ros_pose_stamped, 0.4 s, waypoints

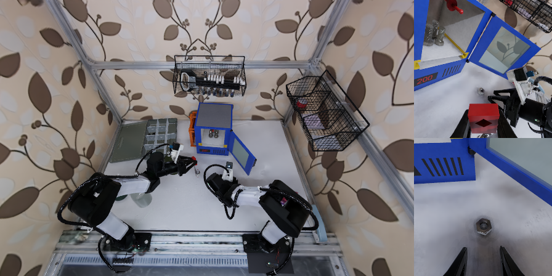R 296 -153 43, 79 -18 -59, -21 -98 2, 37. L 322 22 157, 41 -90 -17, -74 -43 52, 28. Camera -127 -61 895, 63 2 -78, 1 -100 -2
right_pose: {position: {x: 0.2962, y: -0.1528, z: 0.0430}, orientation: {x: 0.888, y: -0.089, z: 0.448, w: 0.056}}
right_gripper: {position: 0.0368}
left_pose: {position: {x: 0.3217, y: 0.0221, z: 0.1569}, orientation: {x: 0.733, y: -0.223, z: 0.424, w: 0.483}}
left_gripper: {position: 0.0279}

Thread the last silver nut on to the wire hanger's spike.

right_pose: {position: {x: 0.2991, y: -0.1537, z: 0.0402}, orientation: {x: 0.890, y: -0.073, z: 0.448, w: 0.043}}
right_gripper: {position: 0.0563}
left_gripper: {position: 0.0000}
